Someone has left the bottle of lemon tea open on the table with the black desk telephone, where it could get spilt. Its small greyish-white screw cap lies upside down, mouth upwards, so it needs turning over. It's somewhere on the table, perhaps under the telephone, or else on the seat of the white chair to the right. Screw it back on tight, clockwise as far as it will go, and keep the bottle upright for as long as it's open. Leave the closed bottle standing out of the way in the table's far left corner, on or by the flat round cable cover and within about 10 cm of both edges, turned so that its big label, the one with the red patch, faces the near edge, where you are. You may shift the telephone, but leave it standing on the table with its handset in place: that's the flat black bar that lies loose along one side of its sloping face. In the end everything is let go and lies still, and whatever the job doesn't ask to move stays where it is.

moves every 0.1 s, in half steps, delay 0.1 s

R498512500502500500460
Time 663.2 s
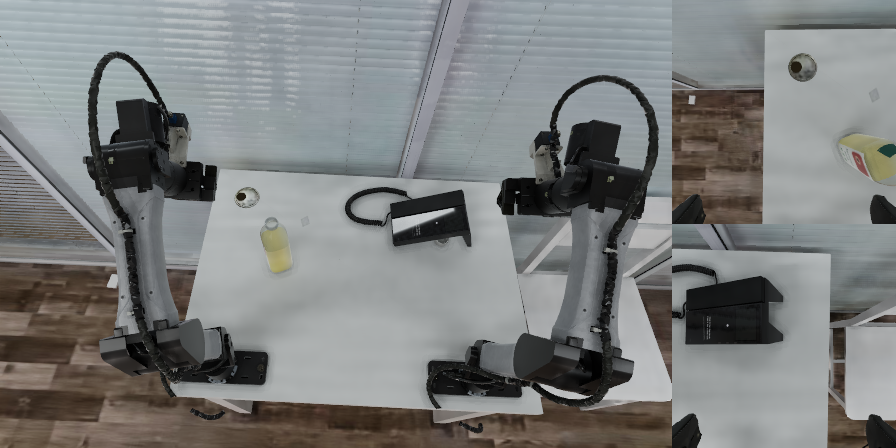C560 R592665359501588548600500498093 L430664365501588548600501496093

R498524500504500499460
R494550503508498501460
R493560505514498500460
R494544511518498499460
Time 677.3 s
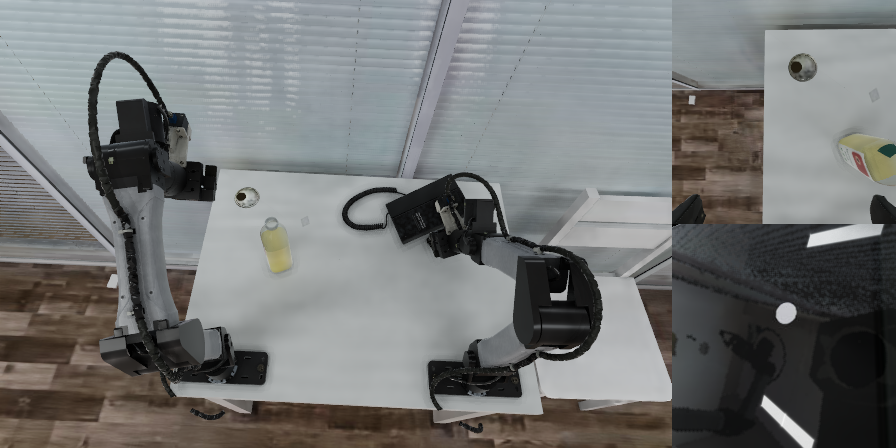C560 R571736377481583553595500532066 L430664365501587548600501496093

R505512491498506498500
R505512491498506498500
R505512491498506498500
R505512491498506498500
R505512491498506498500
R505510491
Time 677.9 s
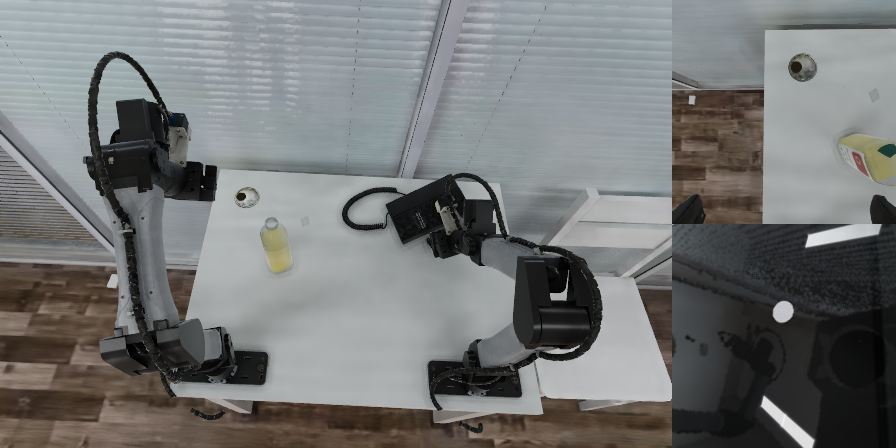C560 R571737376483583553595500531066 L430664365501587548600501496093

R503506495
hold
hold
hold
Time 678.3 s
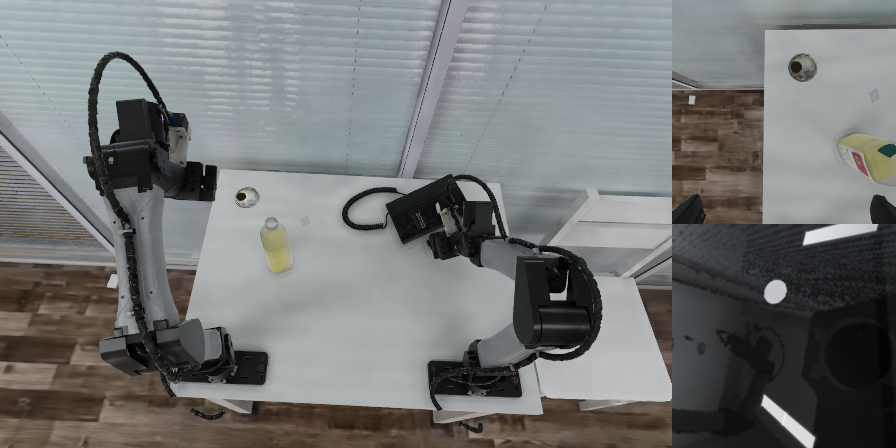C560 R572737376484583553595500530066 L430664365501587548600501496093

R502504498
hold
R500502498498500500460
R500502498498500500460
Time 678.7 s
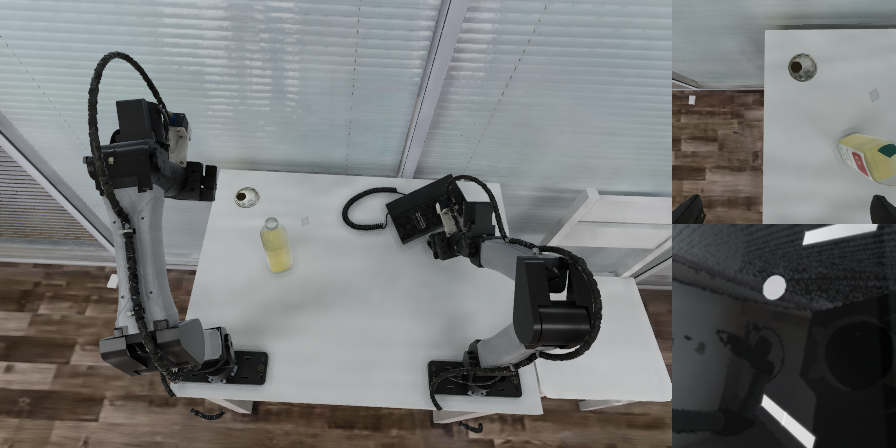C560 R572737376484583553596500530048 L430664365501587548600501496093

R500502498498500500460
R500502498498500500466
R500502498498500500467
R500502498498500500467
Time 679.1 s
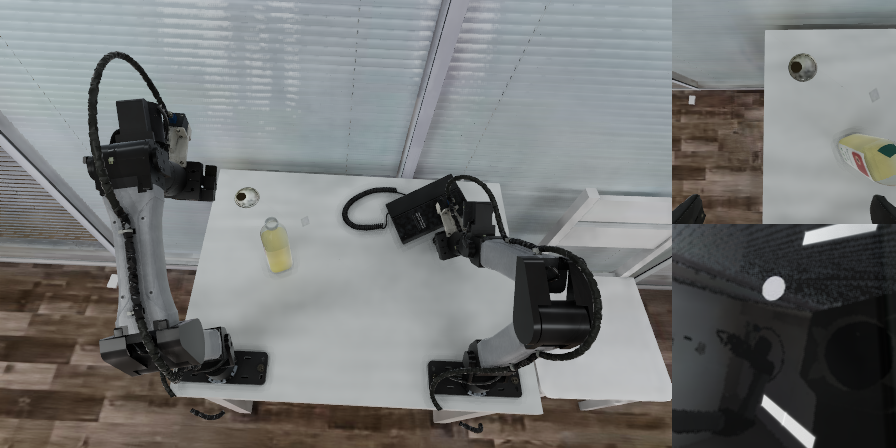C560 R572737376484583553596500530034 L430664365501587548600501496093

hold
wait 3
R503496493 L510500511506504497482
R504490487 L522500521511508494482
R508472472 L550502545524518486490
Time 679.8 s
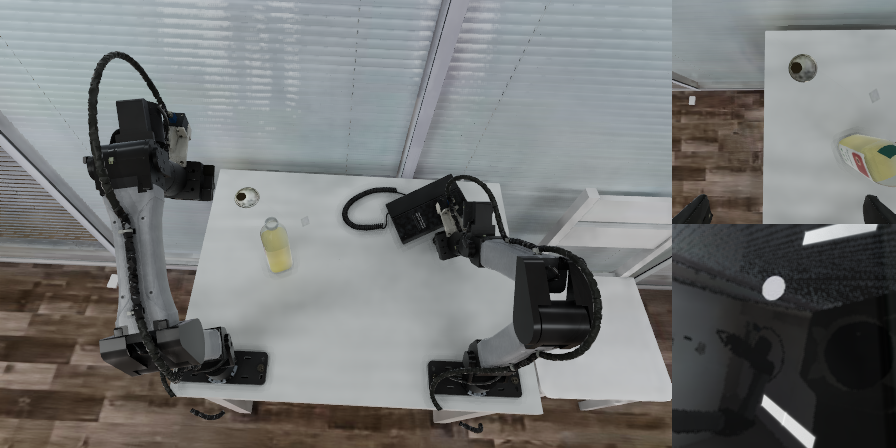C560 R572737376484583553596500530034 L431664366501587549600501496076

R514454457 L575498563535526478500
R509426452499498504490 L601488573546534470500
R503410453500498510490 L612476580553538465500
R469400456493498530490 L623466572557544461500
